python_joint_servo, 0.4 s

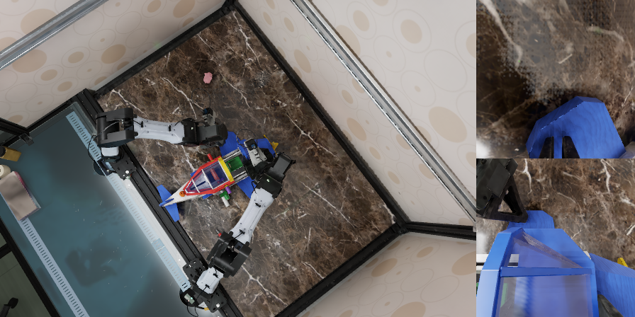R joints 23 124 97 -38 -38 -53, 422 -23 112, 6 70 -72, 99 -12 -3, 58. L joints -30 109 62 -17 -6 -92, 374 111 26, 41 -12 -90, 79 -43 42, 7. Camera 262 -157 1346, 9 12 -99, 81 -59 0
right.servo_j([0.399, 2.157, 1.691, -0.664, -0.659, -0.921])
right.gripper.move(0.058)
left.servo_j([-0.528, 1.910, 1.082, -0.297, -0.100, -1.599])
left.gripper.move(0.007)

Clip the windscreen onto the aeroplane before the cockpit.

right.servo_j([0.374, 2.124, 1.643, -0.648, -0.659, -0.935])
right.gripper.move(0.055)
left.servo_j([-0.519, 1.950, 1.052, -0.297, -0.094, -1.586])
